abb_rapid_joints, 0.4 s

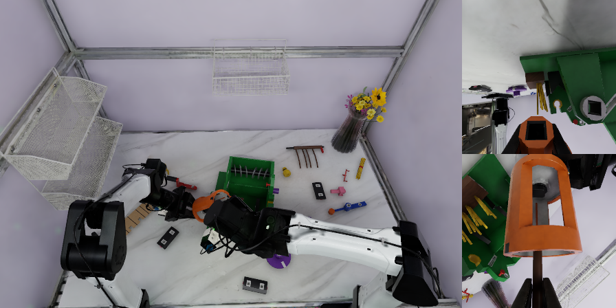R joints 70 94 80 -38 44 -81, 248 46 225, 79 18 -59, 36 64 68, 9. L joints -4 99 63 -52 49 -83, 290 155 101, -4 -76 -65, 98 -15 12, 26. Camera -116 60 878, 64 -2 -77, -2 -100 0
T_ROB_R: MoveAbsJ [70.4,94.1,80.4,-38.4,43.5,-81.1], vmax, fine, tool0;
T_ROB_R: g_MoveTo 9.3;
T_ROB_L: MoveAbsJ [-3.8,99.0,62.5,-51.5,49.1,-83.0], vmax, fine, tool0;
T_ROB_L: g_MoveTo 25.9;

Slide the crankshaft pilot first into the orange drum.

T_ROB_R: MoveAbsJ [70.3,94.4,81.1,-38.2,41.9,-81.2], vmax, fine, tool0;
T_ROB_R: g_MoveTo 0.0;
T_ROB_L: MoveAbsJ [-4.0,99.0,62.5,-51.6,49.5,-83.0], vmax, fine, tool0;
T_ROB_L: g_MoveTo 0.0;
